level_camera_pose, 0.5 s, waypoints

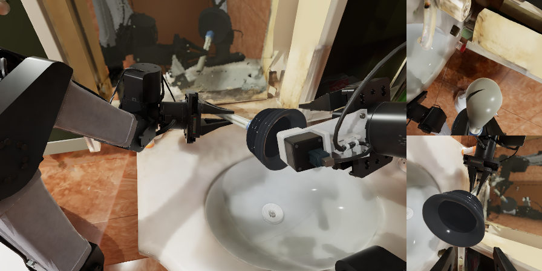R 152 255 254, -44 59 68, -21 -80 56, 45. L 50 375 389, 98 14 11, 6 -86 51, 18. Camera 543, 0 74 67, 100 0 0
R538564313456559568479420556045 L513594347598514511506414551018

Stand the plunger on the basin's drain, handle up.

R546562317473554580503418557046 L514595347596522520515406530000
